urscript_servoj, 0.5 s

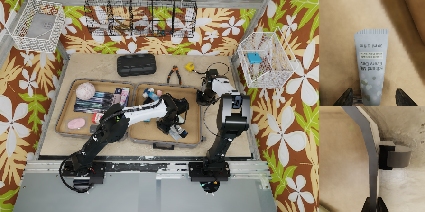R joints -3 107 73 -52 -9 3, 354 -294 52, 7 15 -99, -8 -98 -15, 9. L joints -62 134 113 -66 5 67, 205 -108 38, -7 -7 -100, -78 63 1, 55. Camera -150 -43 958, 47 -2 -88, 0 -100 2
servoj([-0.0496, 1.8685, 1.2814, -0.9040, -0.1602, 0.0523]) # right
rq_move(230) # right
servoj([-1.0772, 2.3422, 1.9665, -1.1575, 0.0841, 1.1659]) # left
rq_move(102) # left

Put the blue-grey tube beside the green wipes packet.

rq_move(242) # right
servoj([-1.0774, 2.3584, 1.9373, -1.1021, 0.0839, 1.1571]) # left
rq_move(100) # left
